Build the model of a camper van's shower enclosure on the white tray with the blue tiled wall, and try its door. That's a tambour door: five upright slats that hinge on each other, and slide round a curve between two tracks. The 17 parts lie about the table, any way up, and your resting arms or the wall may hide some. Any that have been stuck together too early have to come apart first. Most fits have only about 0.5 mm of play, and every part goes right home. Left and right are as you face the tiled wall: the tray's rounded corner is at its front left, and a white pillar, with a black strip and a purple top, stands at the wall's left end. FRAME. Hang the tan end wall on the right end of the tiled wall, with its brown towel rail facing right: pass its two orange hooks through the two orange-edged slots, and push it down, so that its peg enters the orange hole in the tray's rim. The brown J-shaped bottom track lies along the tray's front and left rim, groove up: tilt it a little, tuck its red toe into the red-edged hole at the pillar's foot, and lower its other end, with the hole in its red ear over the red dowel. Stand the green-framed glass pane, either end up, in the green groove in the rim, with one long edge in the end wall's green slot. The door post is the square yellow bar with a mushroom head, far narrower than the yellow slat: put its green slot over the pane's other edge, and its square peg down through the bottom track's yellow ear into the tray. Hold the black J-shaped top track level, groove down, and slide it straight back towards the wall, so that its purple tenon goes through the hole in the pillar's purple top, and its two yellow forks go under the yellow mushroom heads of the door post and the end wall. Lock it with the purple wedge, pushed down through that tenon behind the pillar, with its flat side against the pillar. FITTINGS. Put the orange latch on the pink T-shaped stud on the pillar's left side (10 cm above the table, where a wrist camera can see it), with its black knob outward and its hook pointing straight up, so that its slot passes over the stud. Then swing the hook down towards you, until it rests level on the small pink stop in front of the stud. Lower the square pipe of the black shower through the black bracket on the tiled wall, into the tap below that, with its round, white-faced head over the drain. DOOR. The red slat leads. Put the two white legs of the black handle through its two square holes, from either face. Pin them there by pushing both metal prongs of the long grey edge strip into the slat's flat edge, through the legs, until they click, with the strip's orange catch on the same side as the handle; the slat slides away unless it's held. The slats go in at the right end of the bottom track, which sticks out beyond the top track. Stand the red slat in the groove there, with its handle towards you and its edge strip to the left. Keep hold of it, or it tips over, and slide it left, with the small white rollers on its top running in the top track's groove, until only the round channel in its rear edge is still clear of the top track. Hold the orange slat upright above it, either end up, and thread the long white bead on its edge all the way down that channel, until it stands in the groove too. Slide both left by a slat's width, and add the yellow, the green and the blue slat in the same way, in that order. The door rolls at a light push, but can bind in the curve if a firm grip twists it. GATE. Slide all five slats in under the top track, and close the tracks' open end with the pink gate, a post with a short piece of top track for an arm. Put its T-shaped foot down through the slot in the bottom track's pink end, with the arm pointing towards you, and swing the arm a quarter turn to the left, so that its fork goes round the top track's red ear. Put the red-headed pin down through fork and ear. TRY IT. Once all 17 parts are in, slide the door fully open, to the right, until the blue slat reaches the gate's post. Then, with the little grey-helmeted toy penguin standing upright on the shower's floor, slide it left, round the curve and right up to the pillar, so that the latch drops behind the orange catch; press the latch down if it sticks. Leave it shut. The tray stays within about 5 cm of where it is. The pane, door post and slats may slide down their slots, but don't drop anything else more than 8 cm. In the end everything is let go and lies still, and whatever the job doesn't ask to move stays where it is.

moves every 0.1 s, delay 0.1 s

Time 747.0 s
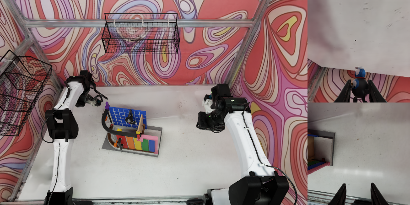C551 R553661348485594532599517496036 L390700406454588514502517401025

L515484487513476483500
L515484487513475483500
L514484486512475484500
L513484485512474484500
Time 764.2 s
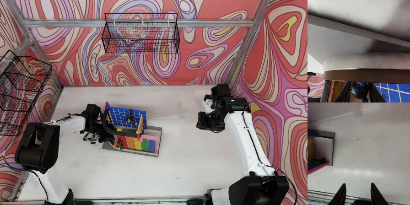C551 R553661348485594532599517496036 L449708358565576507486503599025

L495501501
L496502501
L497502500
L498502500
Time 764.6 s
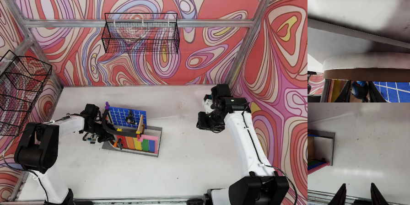C551 R553661348485594532599517496036 L449708358566575507487502599025

L498502500
L498502500
L498502500
L498502500
L498502500
L498502500
L498502500
L498502500
L498500500500499501500
L499497500
L501496499500499500500
L503495499
L505495499500500499500
L507495500
L508496500
L509497500
L509499500
L509500500
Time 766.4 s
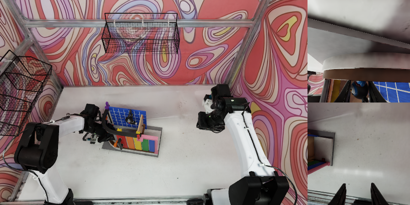C551 R553661348485594532599517496036 L449708358565575508486503599025

L507501500501500500500
L505502500
L504503500
L504504499
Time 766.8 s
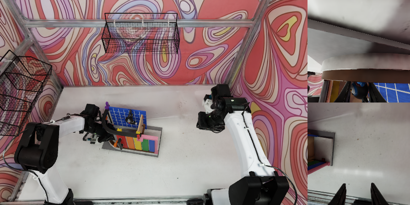C551 R553661348485594532599517496036 L449708358565575508485502599025

L502504499
L501503499
L500503498
L498502498
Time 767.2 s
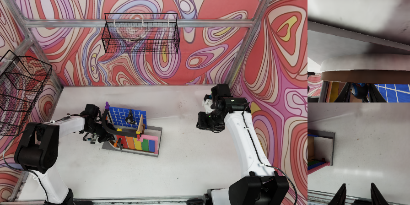C551 R553661348485594532599517496036 L449708358565575509485501599025

L497502498499500501500
L496502497
L496502497
L496502497
L496502497
L497503497
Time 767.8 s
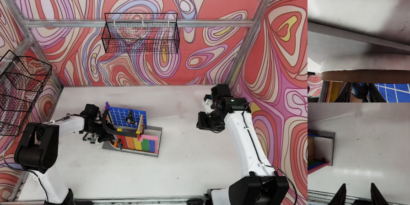C551 R553661348485594532599517496036 L448708359566575509486501599025

L497502497
L497502497
L497503497
L497503497
L497503497
L497503497
L497503497
L497503497
L497503497
L498500497
L499497497499500500500
L501494497
L503492496499500499500
L502488497499500497500
L501484497499500495500
L499481497500500493500
L497478496500500493500
L493478495501501495500
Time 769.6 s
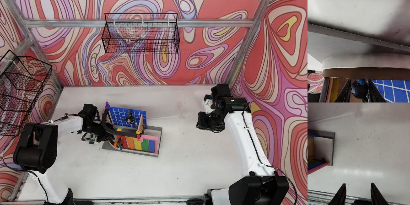C551 R553661348485594532599517496036 L446707358567573509484503599025

L490479495501502496500
L486481496502504499500
L482482498502505501500
L479483502503509502500
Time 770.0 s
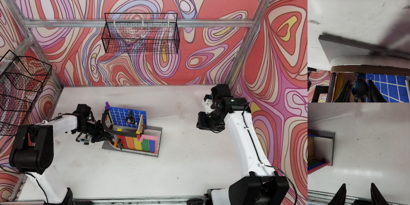C551 R553661348485594532599517496036 L439705356566574507484506598026

L475485506504511503500
L473489515505514502500
L475494522505516502500
L483494531507518499500
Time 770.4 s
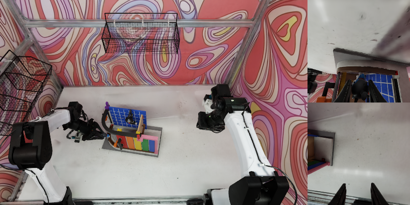C551 R553661348485594532599517496036 L425706359560580497492509599025

L489493537508519498500
L498490542509519496500
L503489545509519495500
L510489542508517494500
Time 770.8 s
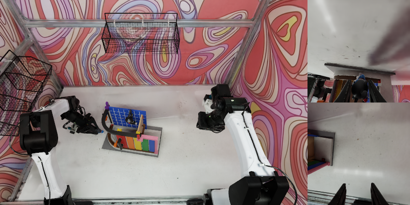C551 R553661348485594532599517496036 L419708369556582489507509599025

L515489538507515494500
L518487525506510493500
L522486523506508493500
L523486523506507493500
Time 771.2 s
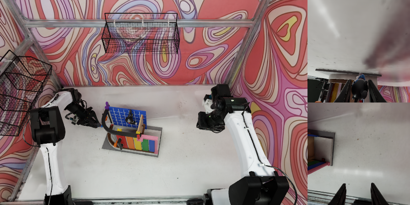C551 R553661348485594532599517496036 L417709377554582482518509598025

L524487529507507493500
L527489526507506493500
L529488520506505493500
L529487517506504492500
